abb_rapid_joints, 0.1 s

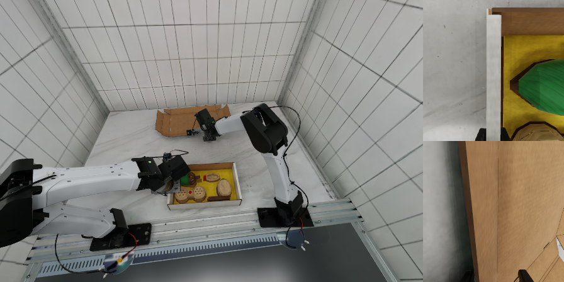R joints 41 125 82 -8 24 -64, 480 -54 24, 70 0 -71, 71 1 70, 35. L joints -62 73 39 -45 -20 -57, 158 132 55, 40 0 -92, -4 -100 -1, 8. Camera -164 -1 675, 66 -7 -75, -11 -99 0
T_ROB_R: MoveAbsJ [40.5,125.4,82.3,-7.7,23.9,-64.3], vmax, fine, tool0;
T_ROB_R: g_MoveTo 35.0;
T_ROB_L: MoveAbsJ [-62.0,72.5,39.5,-45.1,-20.4,-57.4], vmax, fine, tool0;
T_ROB_L: g_MoveTo 8.5;

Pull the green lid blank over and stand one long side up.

T_ROB_R: MoveAbsJ [40.4,126.1,84.2,-9.7,23.7,-64.5], vmax, fine, tool0;
T_ROB_R: g_MoveTo 34.5;
T_ROB_L: g_MoveTo 0.0;
